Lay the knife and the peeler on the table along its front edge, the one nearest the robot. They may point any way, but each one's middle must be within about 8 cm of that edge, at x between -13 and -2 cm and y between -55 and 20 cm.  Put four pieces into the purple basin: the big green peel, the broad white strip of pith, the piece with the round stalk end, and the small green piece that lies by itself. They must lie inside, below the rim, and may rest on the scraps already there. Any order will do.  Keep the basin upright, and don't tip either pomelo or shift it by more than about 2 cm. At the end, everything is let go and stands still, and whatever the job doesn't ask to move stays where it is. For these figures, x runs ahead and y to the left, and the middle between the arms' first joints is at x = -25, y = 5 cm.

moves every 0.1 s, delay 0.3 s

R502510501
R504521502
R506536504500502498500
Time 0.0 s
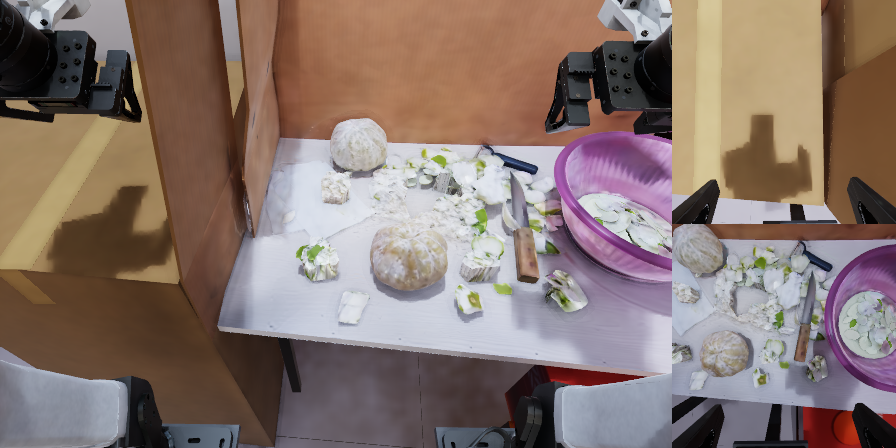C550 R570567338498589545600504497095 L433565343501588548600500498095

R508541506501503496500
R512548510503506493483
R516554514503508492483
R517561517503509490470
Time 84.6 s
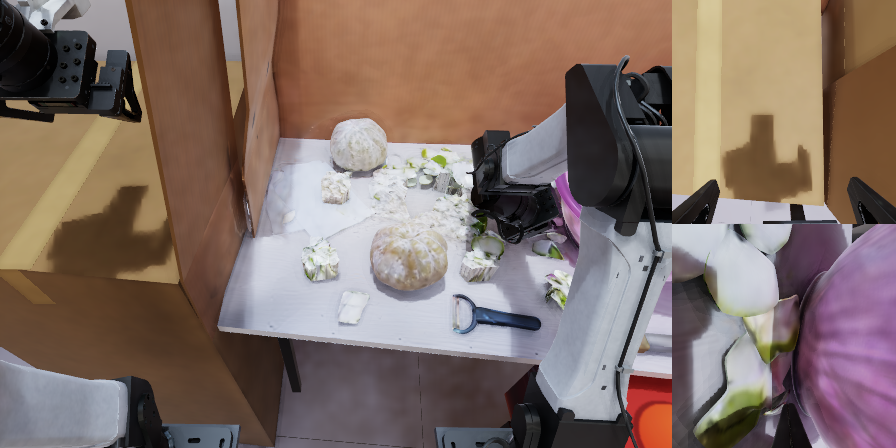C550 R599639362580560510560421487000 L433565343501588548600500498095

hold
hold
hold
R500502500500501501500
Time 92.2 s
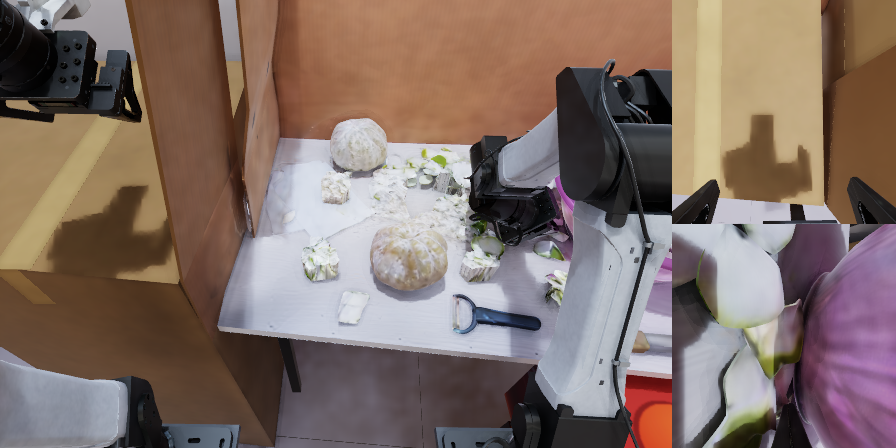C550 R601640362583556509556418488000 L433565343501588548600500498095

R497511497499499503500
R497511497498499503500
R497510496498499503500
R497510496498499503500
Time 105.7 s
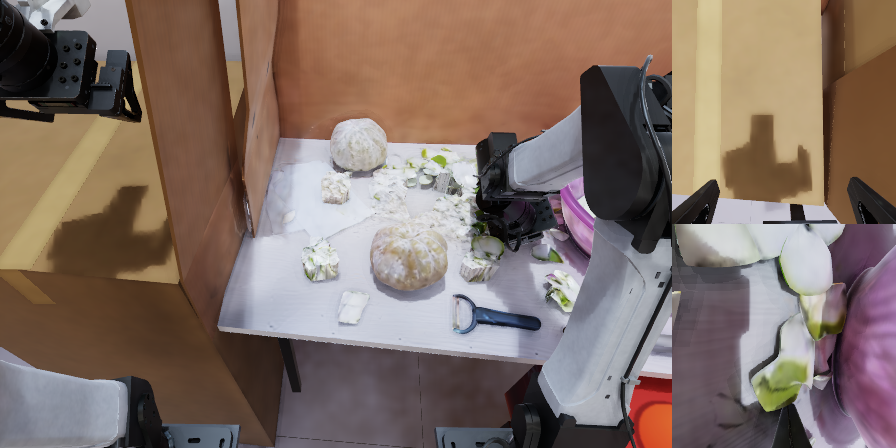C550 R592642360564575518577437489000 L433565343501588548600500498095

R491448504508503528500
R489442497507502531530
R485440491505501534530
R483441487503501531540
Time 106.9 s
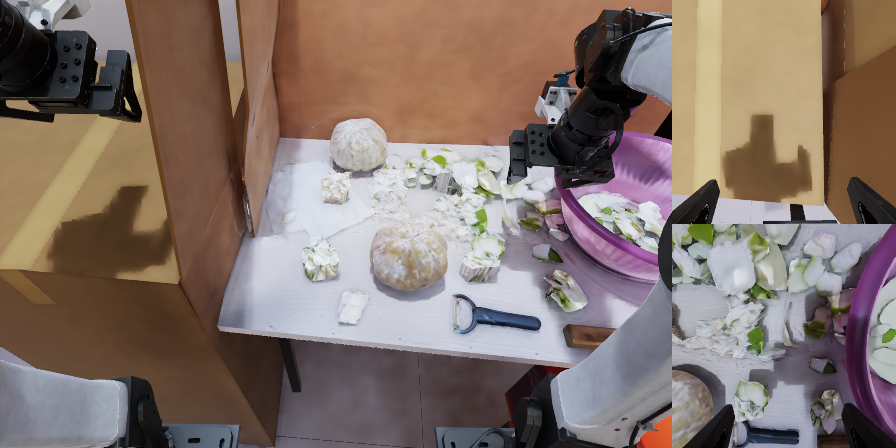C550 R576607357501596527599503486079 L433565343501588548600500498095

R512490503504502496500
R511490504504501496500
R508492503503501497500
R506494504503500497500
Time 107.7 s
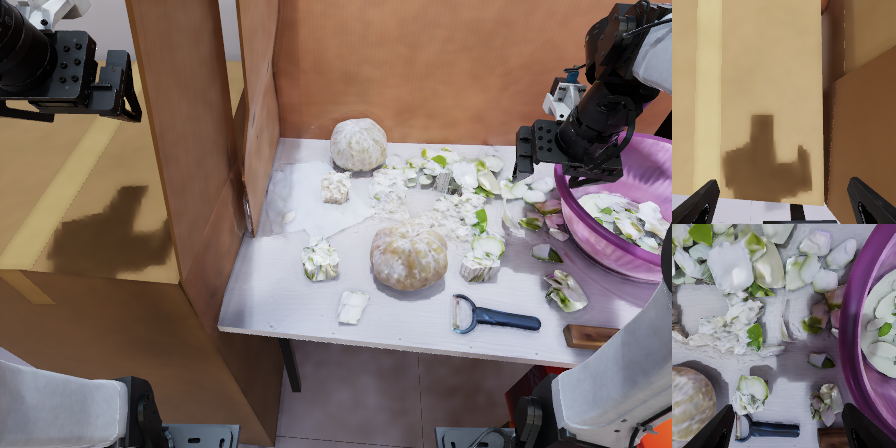C550 R578604356501596527599504484079 L433565343501588548600500498095

hold
hold
hold
hold
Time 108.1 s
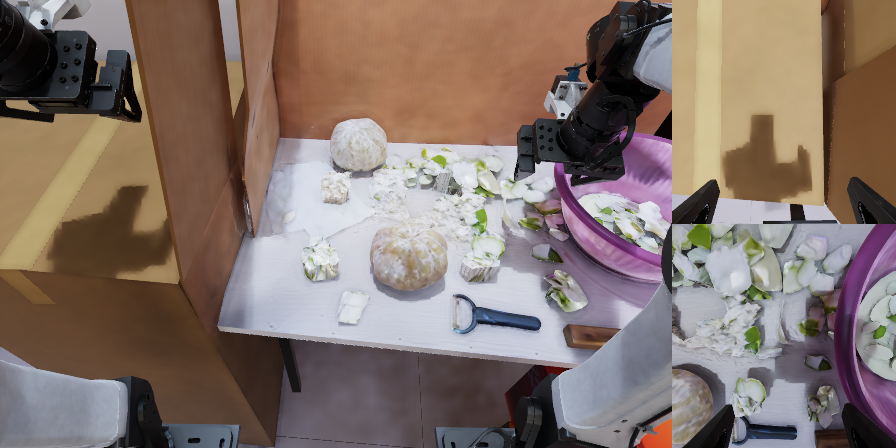C550 R578604357502596528599502484079 L433565343501588548600500498095

hold
hold
hold
hold
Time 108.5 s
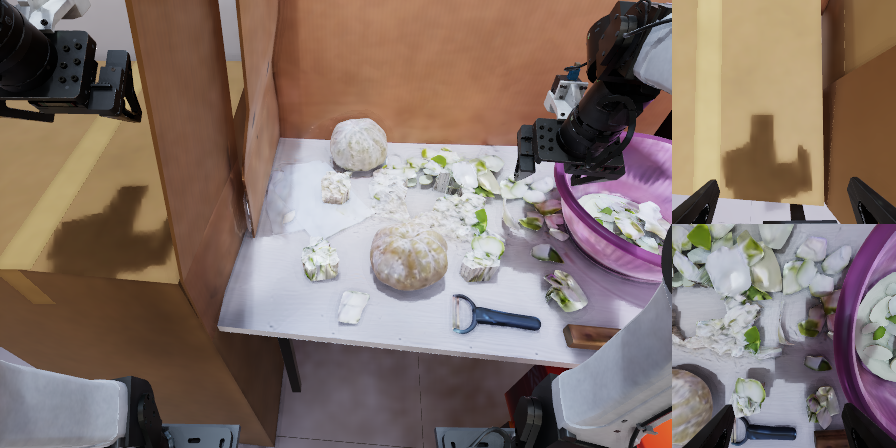C550 R578604357502596528599502485079 L433565343501588548600500498095

hold
hold
hold
hold
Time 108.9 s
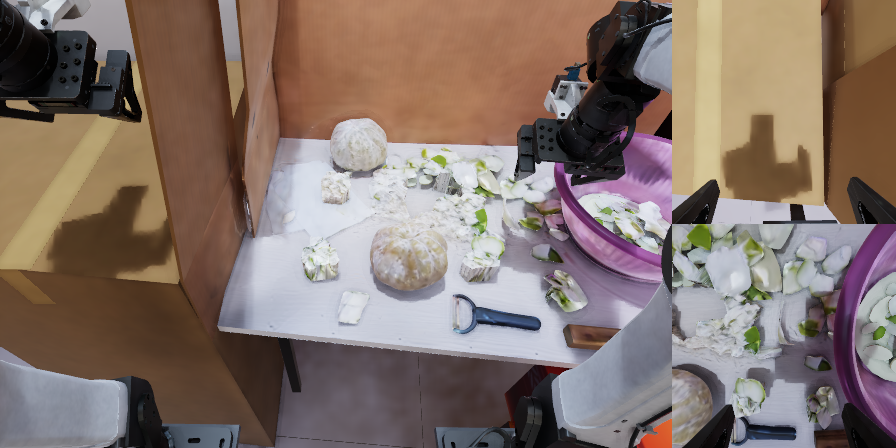C550 R578604357502596528599502485079 L433565343501588548600500498095

hold
hold
hold
hold
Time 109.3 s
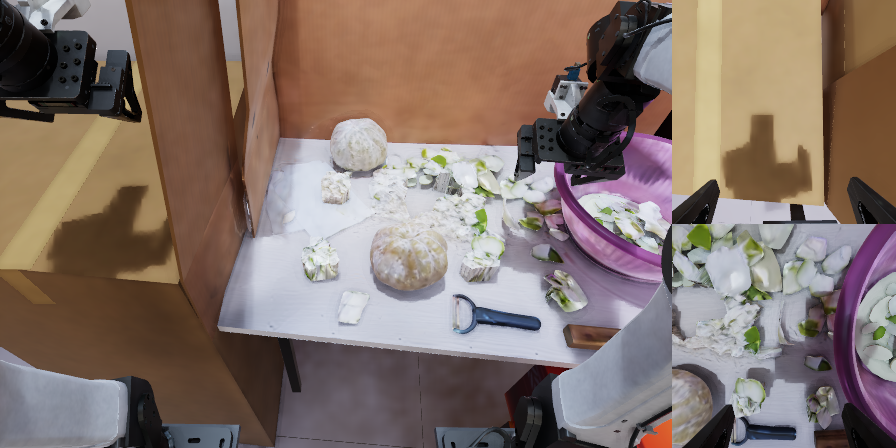C550 R578604357502596528599502485079 L433565343501588548600500498095

done
